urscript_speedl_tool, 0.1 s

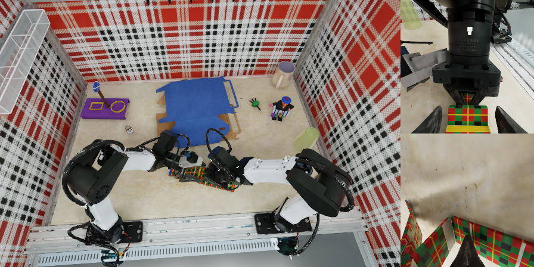R 27 857 300, -51 85 15, 80 53 -29, 0. L 3 801 305, 89 38 -23, -25 -1 -97, 65. Camera 874, 0 86 52, 100 0 0

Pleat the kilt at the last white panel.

speedl(in_tool([0.000, 0.000, 0.000, 0.00, 0.00, 0.00]), a=5) # right
rq_move(255) # right
speedl(in_tool([0.010, -0.009, 0.000, 0.01, -0.02, 0.02]), a=5) # left
rq_move(77) # left
